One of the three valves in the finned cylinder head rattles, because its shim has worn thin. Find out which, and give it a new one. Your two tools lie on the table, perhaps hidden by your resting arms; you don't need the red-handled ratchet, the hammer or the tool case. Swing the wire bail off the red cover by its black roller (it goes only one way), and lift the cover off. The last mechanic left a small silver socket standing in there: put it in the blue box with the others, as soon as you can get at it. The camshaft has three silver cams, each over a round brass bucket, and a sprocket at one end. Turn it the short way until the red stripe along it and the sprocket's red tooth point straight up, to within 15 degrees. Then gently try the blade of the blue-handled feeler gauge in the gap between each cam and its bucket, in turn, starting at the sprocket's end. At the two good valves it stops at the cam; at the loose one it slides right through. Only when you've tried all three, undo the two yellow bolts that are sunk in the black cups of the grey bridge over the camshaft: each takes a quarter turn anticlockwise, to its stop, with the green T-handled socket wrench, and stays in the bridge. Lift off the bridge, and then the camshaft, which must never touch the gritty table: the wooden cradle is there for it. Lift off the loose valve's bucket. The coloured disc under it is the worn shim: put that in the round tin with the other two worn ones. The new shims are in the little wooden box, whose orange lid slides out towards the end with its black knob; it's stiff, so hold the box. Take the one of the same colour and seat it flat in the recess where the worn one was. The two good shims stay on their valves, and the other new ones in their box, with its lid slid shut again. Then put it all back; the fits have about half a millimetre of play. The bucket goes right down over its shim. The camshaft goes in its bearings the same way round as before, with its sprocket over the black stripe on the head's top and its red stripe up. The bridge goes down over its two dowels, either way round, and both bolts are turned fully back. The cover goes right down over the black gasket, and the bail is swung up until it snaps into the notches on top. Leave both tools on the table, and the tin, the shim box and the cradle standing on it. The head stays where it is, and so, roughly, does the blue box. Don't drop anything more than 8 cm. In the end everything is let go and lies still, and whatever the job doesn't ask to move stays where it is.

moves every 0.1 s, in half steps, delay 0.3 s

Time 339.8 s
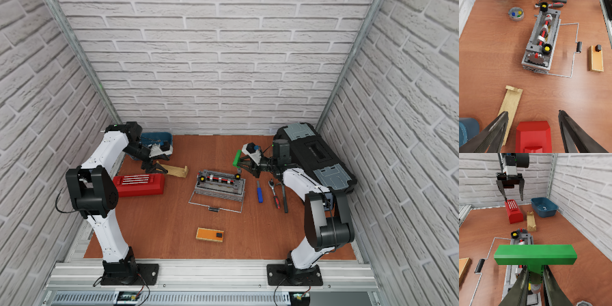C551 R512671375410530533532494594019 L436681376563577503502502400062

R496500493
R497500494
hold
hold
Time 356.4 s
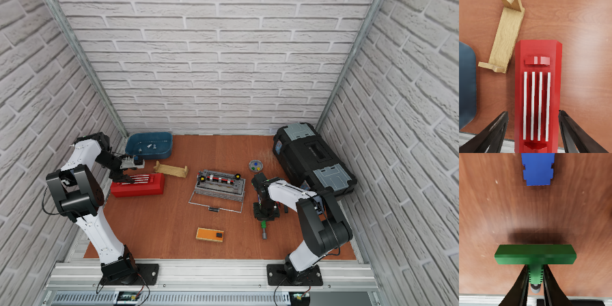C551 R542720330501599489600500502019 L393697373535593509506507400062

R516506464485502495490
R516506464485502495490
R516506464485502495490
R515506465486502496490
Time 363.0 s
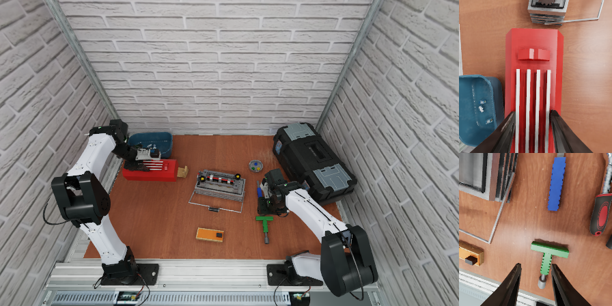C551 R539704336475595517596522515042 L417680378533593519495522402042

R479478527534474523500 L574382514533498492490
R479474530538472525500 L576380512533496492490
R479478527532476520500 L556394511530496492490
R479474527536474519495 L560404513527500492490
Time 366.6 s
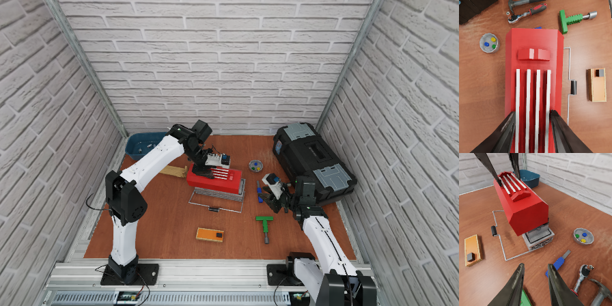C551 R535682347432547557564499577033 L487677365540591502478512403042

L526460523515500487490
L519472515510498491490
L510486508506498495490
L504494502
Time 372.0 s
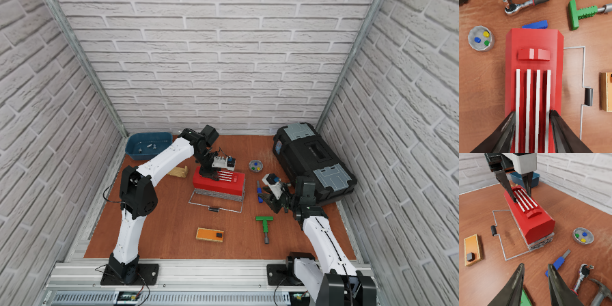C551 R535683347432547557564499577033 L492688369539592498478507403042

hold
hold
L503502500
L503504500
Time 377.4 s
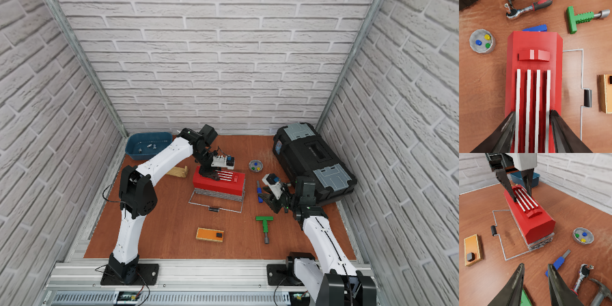C551 R535683347432547557564499577033 L491685369542591498479508403042

L495366488529502479490
L498380491525502480490
L500390497525502480490
L501398499524502481490
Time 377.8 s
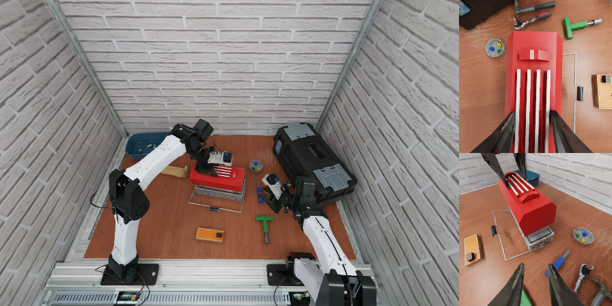C551 R535683347432547557564499577033 L490677367545589503479513403042

L503398500524502481490
L503398500524502481490
L504400502524502481490
L503412500522502483490
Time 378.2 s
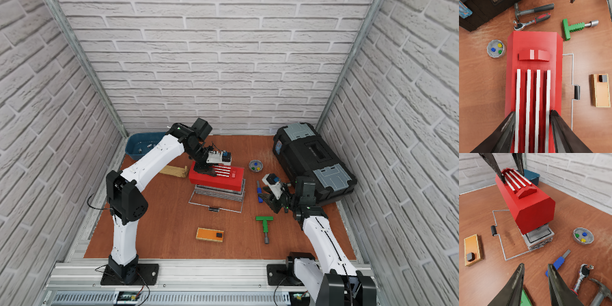C551 R535683347432547557564499577033 L489675367545589503479514403042

L501438499515500487490
L504472502507500493490
L507498507
L507512510
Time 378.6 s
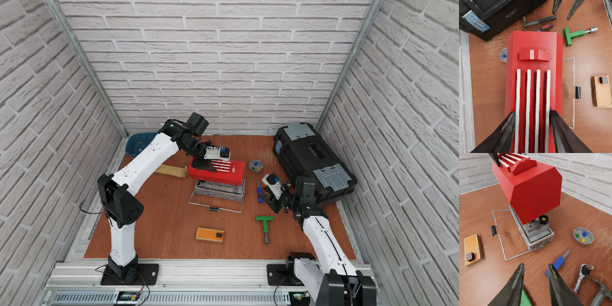C551 R535683347432547557564499577033 L489663366551585512480525405042

L507516507
L505516506
L505516506
L503516503
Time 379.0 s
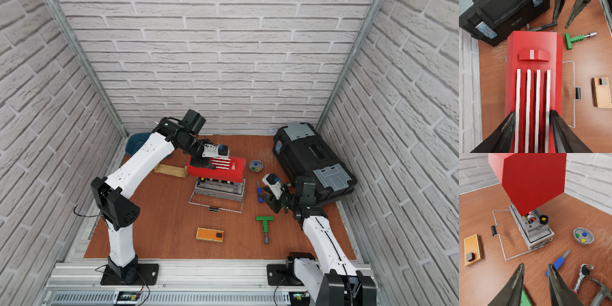C551 R535683347432547557564499577033 L489660366552584513480527406042

L501514501
L500506500
hold
hold
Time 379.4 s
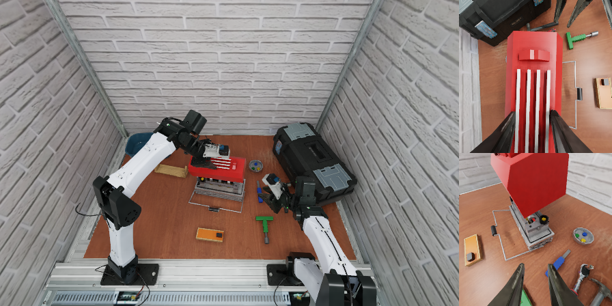C551 R535683347432547557564499577033 L490662367552584513480526406042

L503516503499500499490
L507530510497502497490
L505548509492500500490
L500554508490500501490
L501562507488500505490
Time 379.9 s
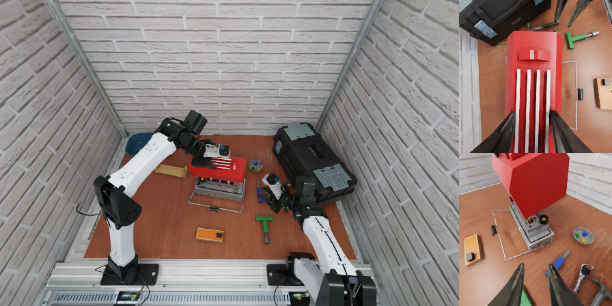C551 R535683347432547557564499577033 L490664367553584512480526406042

L501568504485500508490
L504568504485502508490
L503566503485502508490
L500562500487500509490
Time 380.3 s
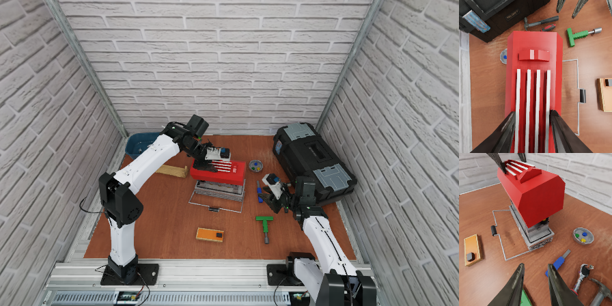C551 R535683347432547557564499577033 L491672369551586508480521404042

L499572501485500511490
L499580501484500512490
L497580500482502513490
L494586500481502515490
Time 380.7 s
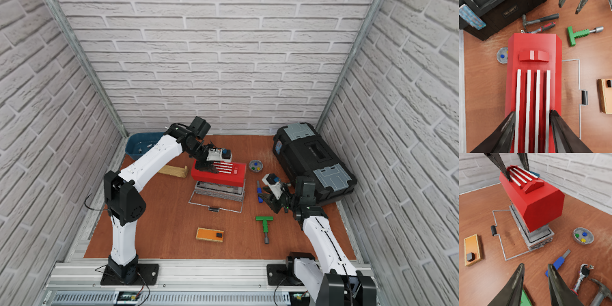C551 R535683347432547557564499577033 L492673369552585507480520404042

L492588500482500516490
L489590499484500518490
L486592499483500520490
L483596499483500520490
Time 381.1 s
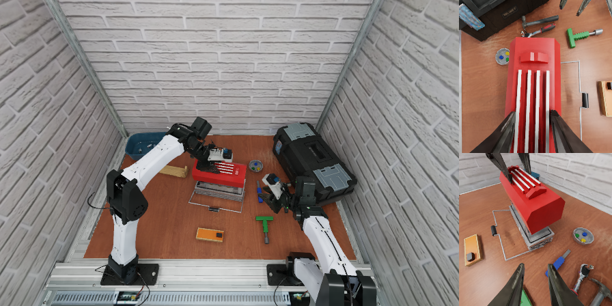C551 R536683347432547557564499577033 L493675370553585505480518404042

L482598498483500523490
L480598496483500523490
L480598496483500523490
L480598496485500525490
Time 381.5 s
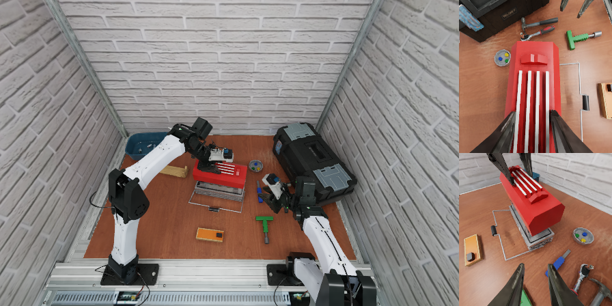C551 R536683347432547557564499577033 L494676370554584504480517403042

L480598496485500525490
L480598496485500525490
L480598496485500525490
L480598496485500525490
L480598496485500525490
L480598496485500525490
L480598496485500525490
L480598496485500525490
L480598496485500525490
L480598496485500525490
L480598496485500525490
L500500500500500500490
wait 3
L499494501500502500490
L497482500499504499490
L496476498496506496490
L493470493492506494490
L489480485486506494490
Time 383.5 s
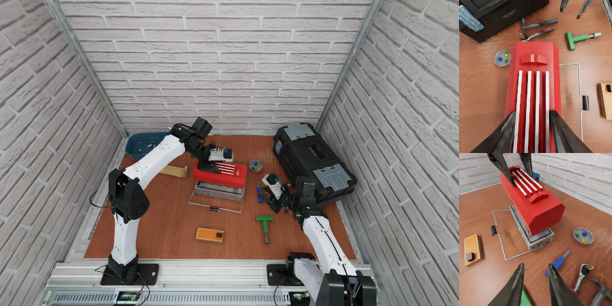C551 R536683347432547557564499577033 L494675371554584504480517403042

L488490481485506495490
L486500478483504493490
L487502479483504493490
L485504484485504495490
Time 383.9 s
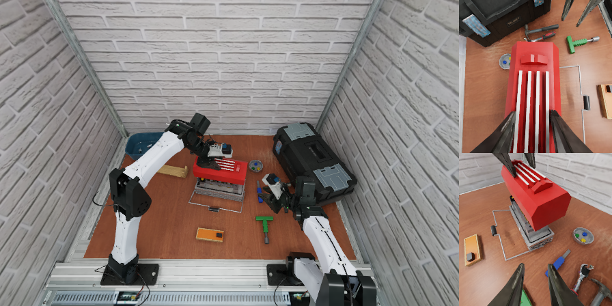C551 R536683347432547557564499577033 L494671372558582502480516403042

L484506482486502496490
L487508482487504498490
L491508481489504499490
L495506480489504499490
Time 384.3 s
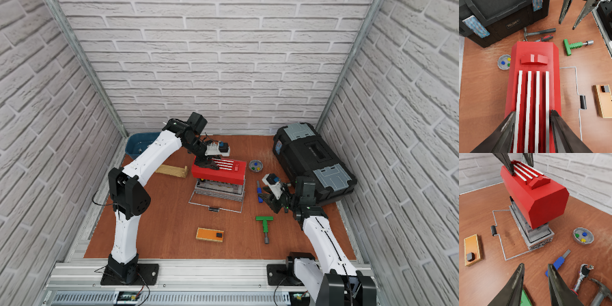C551 R536683347432547557564499577033 L492671372560580499480514403042

L497506481490504501490
L497506481490502501490
L497506481490502501490
L497502484493502501490
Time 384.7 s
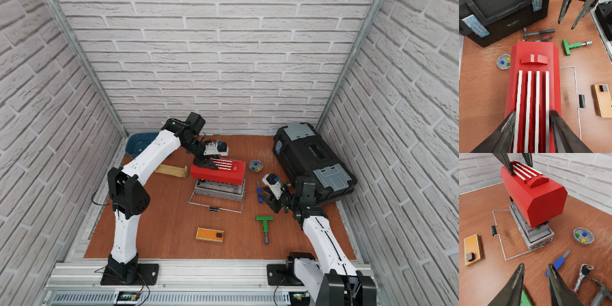C551 R536683347432547557564499577033 L491672372561579498480513403042

L498502489
L499502493
hold
hold
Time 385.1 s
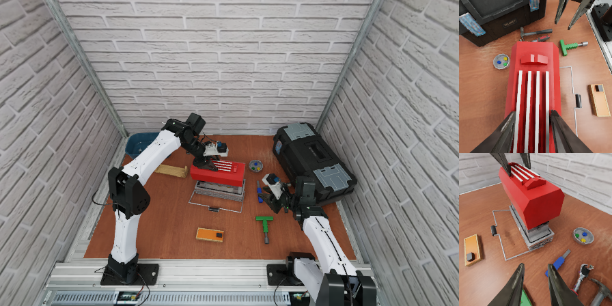C551 R536683347432547557564499577033 L491672370560580495479509403042

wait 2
L503506503501500499490
L504512507503500497490
L504518507
L504518507504500496490
L504512510509500495490
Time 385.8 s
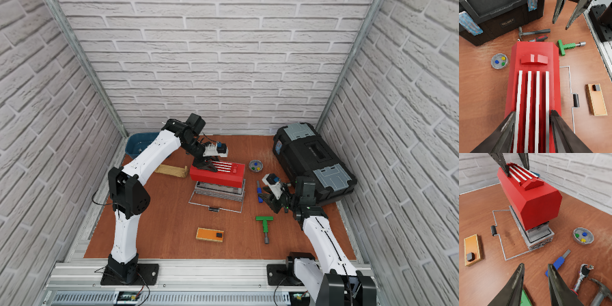C551 R536683347432547557564499577033 L491673370560580493479508402042

L505508512510500493490
L505504512510500493490
L507502510512500492490
L507504507510500493490
